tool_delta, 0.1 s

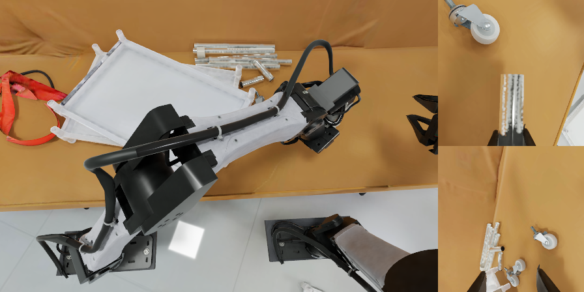R 428 364 229, -7 58 81, 25 80 -54, 42. L 269 488 213, 58 81 8, 52 -29 -80, 19. Camera 556, 2 93 36, 100 -2 0

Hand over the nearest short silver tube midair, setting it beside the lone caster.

R508498498499502501501 L503503531521496512481
